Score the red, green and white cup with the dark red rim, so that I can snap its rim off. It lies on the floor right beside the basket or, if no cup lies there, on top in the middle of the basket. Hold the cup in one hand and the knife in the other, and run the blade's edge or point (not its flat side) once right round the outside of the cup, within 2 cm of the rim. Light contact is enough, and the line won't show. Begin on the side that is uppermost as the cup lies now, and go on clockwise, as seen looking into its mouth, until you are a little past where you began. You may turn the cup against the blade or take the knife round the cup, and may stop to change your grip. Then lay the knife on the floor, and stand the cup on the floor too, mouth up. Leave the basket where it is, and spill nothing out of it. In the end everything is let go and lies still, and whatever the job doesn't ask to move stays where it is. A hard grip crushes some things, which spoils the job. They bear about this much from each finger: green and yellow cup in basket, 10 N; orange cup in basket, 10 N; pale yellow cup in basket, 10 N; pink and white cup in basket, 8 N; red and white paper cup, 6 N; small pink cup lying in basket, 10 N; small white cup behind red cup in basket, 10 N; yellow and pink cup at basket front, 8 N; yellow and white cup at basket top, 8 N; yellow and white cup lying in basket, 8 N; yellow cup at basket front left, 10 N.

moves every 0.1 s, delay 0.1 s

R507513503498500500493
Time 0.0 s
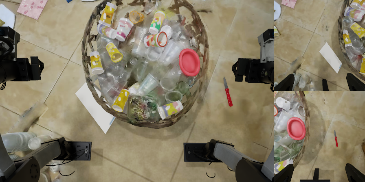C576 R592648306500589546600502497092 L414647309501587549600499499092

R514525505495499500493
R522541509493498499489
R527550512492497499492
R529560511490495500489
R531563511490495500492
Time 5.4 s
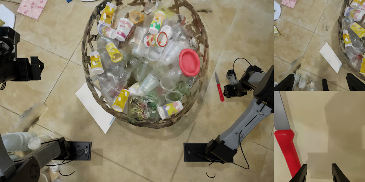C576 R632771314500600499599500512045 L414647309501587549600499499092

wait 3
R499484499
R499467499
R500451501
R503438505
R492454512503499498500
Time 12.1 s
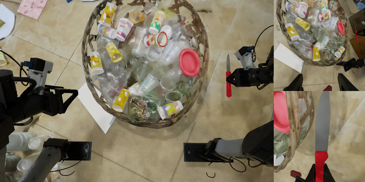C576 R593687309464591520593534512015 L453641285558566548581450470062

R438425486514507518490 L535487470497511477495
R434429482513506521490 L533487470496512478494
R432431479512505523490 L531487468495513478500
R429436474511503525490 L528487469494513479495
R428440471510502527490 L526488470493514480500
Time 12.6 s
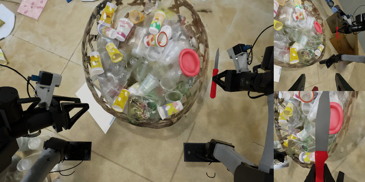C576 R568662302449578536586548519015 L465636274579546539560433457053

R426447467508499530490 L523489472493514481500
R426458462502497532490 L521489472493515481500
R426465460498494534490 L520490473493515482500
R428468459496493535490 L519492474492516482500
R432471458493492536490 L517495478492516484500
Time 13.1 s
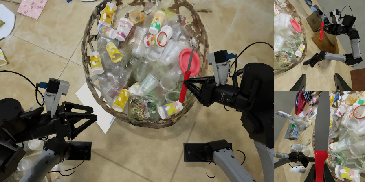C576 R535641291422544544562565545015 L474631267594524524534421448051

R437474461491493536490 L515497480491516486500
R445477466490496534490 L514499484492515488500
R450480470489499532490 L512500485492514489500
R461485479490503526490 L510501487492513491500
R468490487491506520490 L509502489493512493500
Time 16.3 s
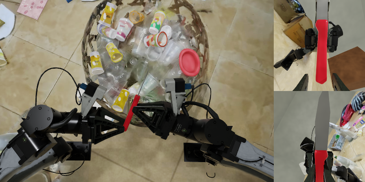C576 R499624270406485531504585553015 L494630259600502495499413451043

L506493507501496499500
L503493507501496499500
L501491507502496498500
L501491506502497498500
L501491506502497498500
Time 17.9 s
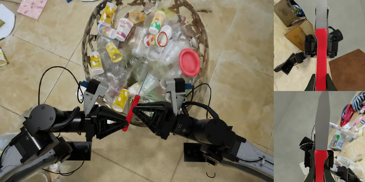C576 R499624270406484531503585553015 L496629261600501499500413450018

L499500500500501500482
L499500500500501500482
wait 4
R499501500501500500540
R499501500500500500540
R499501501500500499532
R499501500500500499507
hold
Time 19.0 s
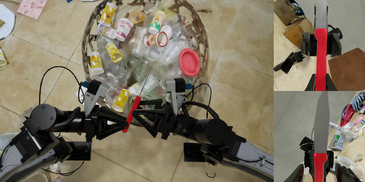C576 R499623270406484531503585553058 L496629260600501496499413450018

hold
hold
hold
R509502497
R518503494
R525502491
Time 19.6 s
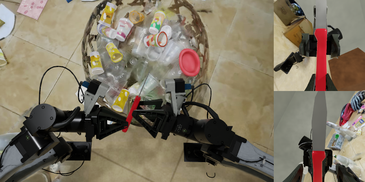C576 R500625269406486531504585552059 L496629260600501497499413450018

R524502492
R519504495
R514506496
R511506497
R509506497
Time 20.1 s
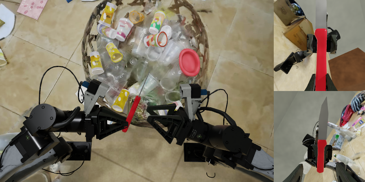C576 R509624266407484532504585553059 L496629260600501497499413450018

R508505498
R508505497
R508506498
R507505498
R504504499
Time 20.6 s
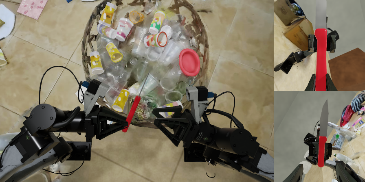C576 R513625265407483531503584554059 L496629260600501497499413450018

R502504500
R501505501
R501504501
R501504500
R500503500
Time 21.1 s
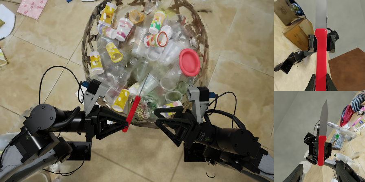C576 R514625265406483531503584554059 L496629260600501497499413450018

hold
hold
hold
hold
R502506516501501495506
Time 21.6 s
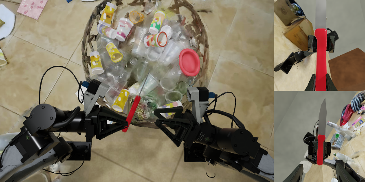C576 R514626265406484531503584553059 L496629260600501497499413450018

R504513531502502489506
R505522547503501480508
R505521551505497476506
R510513553510493476508
R512510554513490476505
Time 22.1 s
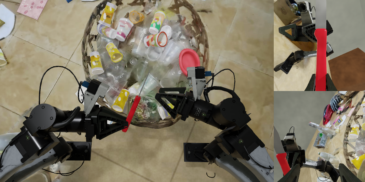C576 R518640286410511541531585544071 L496629260600501497499413450018

R515509556516488478507
R518509559518488479506
R522508561519488481508
R524508564520488482506
R527512566520488482508
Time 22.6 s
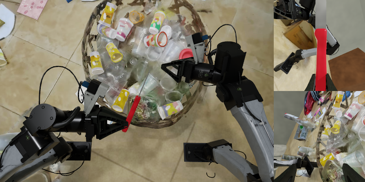C576 R528654314416541536554572544083 L496629260600501497499413450018

R528516567519488482506
R527523567518486481500
R525529567517485480500
R515538562516483478500
R506545558514481476500
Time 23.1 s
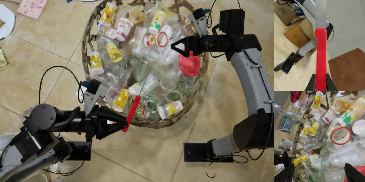C576 R540668340423558528562556554089 L496629260600501497499413450018

R491542543512481478500
R481538531511482481500
R480520516509487487500
R486505510508491493500
R495497508507495496500
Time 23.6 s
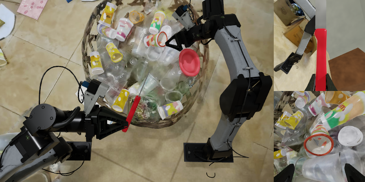C576 R538685352433572518562540568089 L496629260600501497499413450018

R496496507506497498500
R496497506504497498500
R495497506504497498500
R495497505504497499500
R495500502
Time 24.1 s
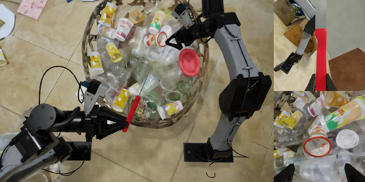C576 R538684354435573520561536571089 L496629260600501497499413450018

R497501501
R498501501
hold
hold
hold
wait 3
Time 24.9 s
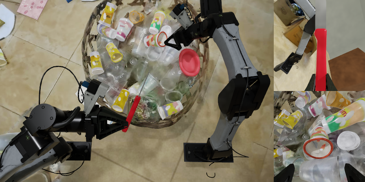C576 R537684354435573519560535572089 L496629260600501497499413450018

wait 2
R494503500501505502495
R487507501503509503495
R486514493498509503492
R489510489494507501495
R495503492495505501500
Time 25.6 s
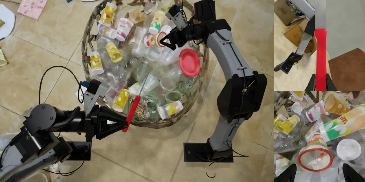C576 R532689357434570526562532572081 L496629260600501497499413450018

R498500495497504500500
R498503495498503500500
R497505495498503500500
R498506494497502500500
R498508493496502500500
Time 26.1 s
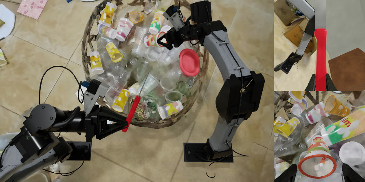C576 R529689358434569528563532571081 L496629260600501497499413450018

R498509495496502500500
R499509494496502499500
R501510494496502499500
R502510494496502499500
R503510494496502500500
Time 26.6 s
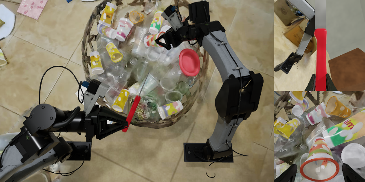C576 R528689358434569528563532571081 L496629260600501497499413450018

R503510494495502500500
R503510493495502499500
R502507494496502500500
R502505495497501500500
R501502497
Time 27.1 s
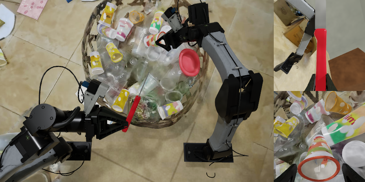C576 R528691357434570527564534569081 L496629260600501497499413450018

R501498500
R501498500
R501498500
R501498500
R501498500
R501498500
R501498500
R500498500
R500498499
R500498500
R501497499
R502497499
R501497499501500500490
R500496499501500500490
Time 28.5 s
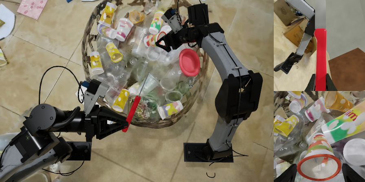C576 R529692356434571526564535568078 L496629260600501497499413450018

R500496499501500500495
R500496500
R500496500
R500496500
R500496500
R500497500
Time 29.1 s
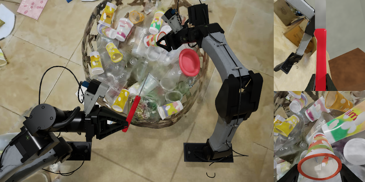C576 R529692356434571526564534568071 L496629260600501497499413450018

hold
hold
hold
hold
R500500501500500500487
R500500500500500500487
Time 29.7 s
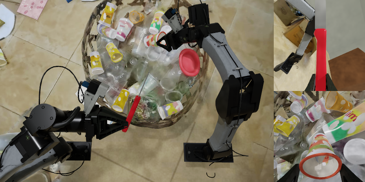C576 R529691356434570527564534568068 L496629260600501497499413450018

R500500501500500500494
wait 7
R502496499
R504492498
R508484495
R512476493
R517464492
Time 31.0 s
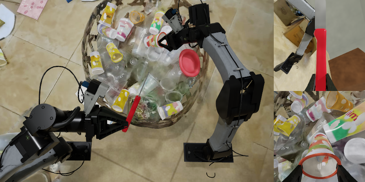C576 R530690355435571526565535568060 L496629260600501497499413450018

R518457492503499501500
R515449491505499501500
R510442492506498502500
R503437492507498502500
R499437493507498503500
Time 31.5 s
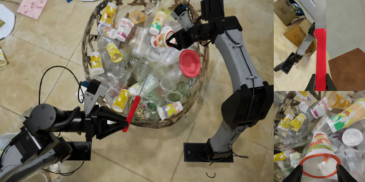C576 R536676349436573523566536566060 L496629260600501497499413450018

R498456497506499502500
R498474500505499502500
R498488500502499502500
R498493499
R498492500
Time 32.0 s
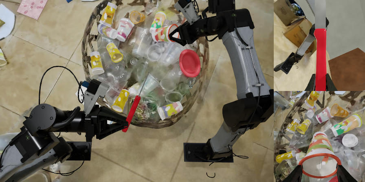C576 R536664347436572526566534567060 L496629260600501497499413450018

R498492501
R498494501
R498497500
hold
hold
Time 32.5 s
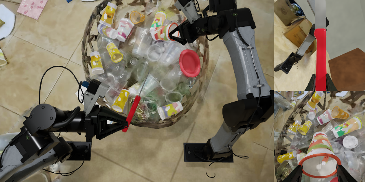C576 R536662347434571527565534568060 L496629260600501497499413450018

hold
hold
R496492487500503505500 L504496500495501502490
R491483474499506510500 L508493501490502505490
R486474451497511517500 L512487501484503507490
R481468436494514523500 L515483500480504508490
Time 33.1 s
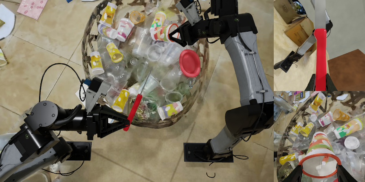C576 R535659344431566531565535567060 L497628262600504497503410456018

R476472421490515529500 L518480499476505509490
R475480417487516532500 L520478496473507510490
R479491415482517535500 L520475493472508510490
R483498416479517537500 L520475491471509510490
R491505423478517538500 L519479489471509510490
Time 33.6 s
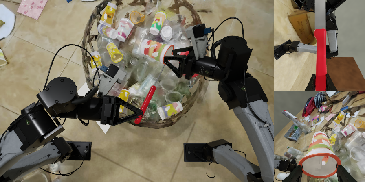C576 R525642311416531545555555563060 L506621266598519491518402488018

R497508432477518539500 L517482488471509510490
R504512449478517536500 L513488486473508509490
R510514464479517534500 L509492485476508508490
R513514482482516528500 L505496485480508507490
R513517493483515522500 L503497485483508506490
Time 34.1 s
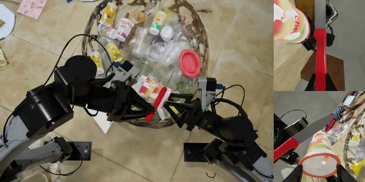C576 R522637277412493547522582553060 L511617266594527478532407520018

R511516506487514513500 L502498487489506504490
R508516513490512507500 L501497488493505501490
R506515515493510503500 L500497489496505500490
R503516512494507501500 L500498489497505500490
R501515509495505500500 L500498490498505500490
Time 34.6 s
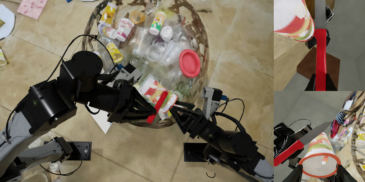C576 R525638275419484556513589544060 L512616264592529473536411528018

R500515507496504500500 L500499491497504500490
R500512506497503499500 L501499492498504500490
R500507504 L501500494
R500503502 L501500497
R499503501
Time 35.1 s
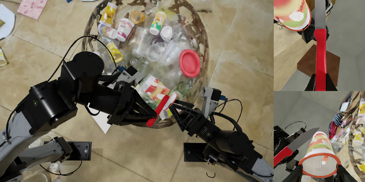C576 R526641277421486559514590540060 L512616262591528469537412529018

R499502500
hold
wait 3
L503504494
L505507488
L505509490
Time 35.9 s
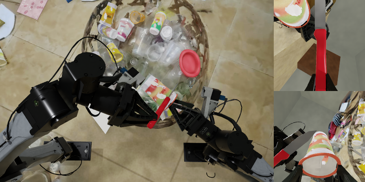C576 R526641277421487560515590540060 L513616260590527467537411528018

L501512496499496502490
L498508501500496501490
L497505501501496500490
L497504501501497500490
L497504501501497500490
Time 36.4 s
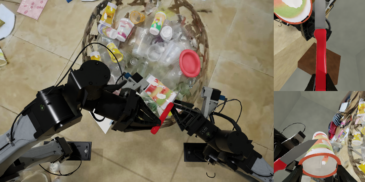C576 R526641277421487560515591540060 L515617258590528467538412529018

L497504502501497500490
L497505502501497500490
L497503501
L498502501
hold
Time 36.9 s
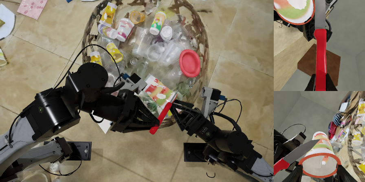C576 R526641277421487560515591540060 L514618258591528469537412529018

hold
hold
hold
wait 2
L500501500
L499503500
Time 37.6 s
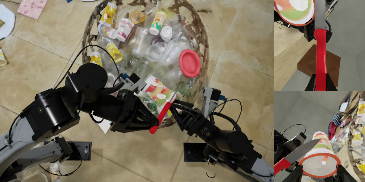C576 R526641277421487560515591540060 L514619258591528469537412529018

L499504500
L499503499
L499502499
L499502500
R500499500505501497500 L500502500
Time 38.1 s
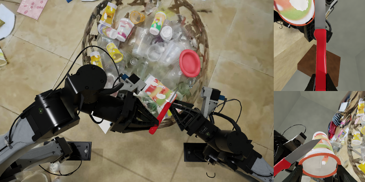C576 R526642277421487560515591540060 L514619258591527470536411528018

R500499500509502494500 L500502500
R500499500518503488500 L500502500
R500499500525504482500 L501502500
R501499501532506477500 L501501499
R501499501537507474500
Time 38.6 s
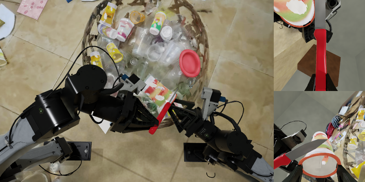C576 R525642277421487559526581553060 L514619258591528470536411528018

R501499501540507471500
R501499501541507470500
R501499501542508470500
R501498501542508470500
R501498501542508470500
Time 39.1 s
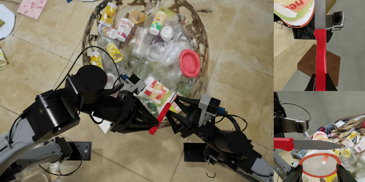C576 R525642277421487560552536577060 L514619258591527469536411528018

R501498500543507469500
R501498500543507469500 L500501501
R501498501543508470500
R502498501542508470500 L499501501
R501498501542508470500 L499500502
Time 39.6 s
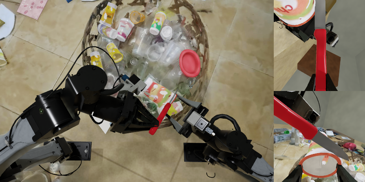C576 R525642277421487560561474575060 L514619258591528469536411528018

R501498500542507470500 L499500502
R501498500542507470500 L499500502
R501498500542507470500 L499500502
R501497501543508470500
R502497501543508470500
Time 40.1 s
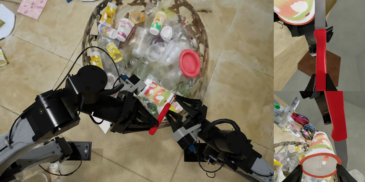C576 R525642277421488560545422544060 L514620258591528469537411528018

R501497500542507470500 L499499500
R501497500542507470500
R501497500542507471500
R502496500540507472500
R502497500538507474500 L499499500
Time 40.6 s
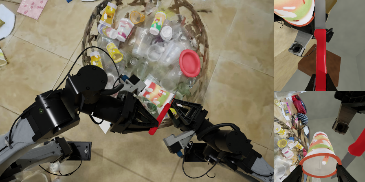C576 R525642277421488559512401496060 L513620258591528469537412528018

R501497500531505479500
R501497500526505483500
R501497500517503489500
R502497500510502494500
R502497501506502498500
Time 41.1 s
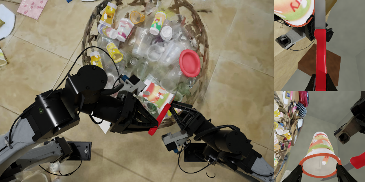C576 R525642277420488559488407465060 L513620258591528468537412529018

R502497501504501500500
R502497501
R502498501
R501498500
R501498500
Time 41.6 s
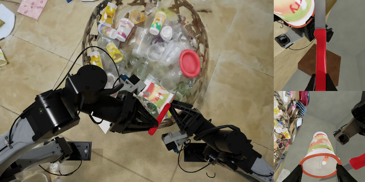C576 R525642277420487559486409462060 L513620258591528469537411528018

hold
hold
hold
hold
L501496502
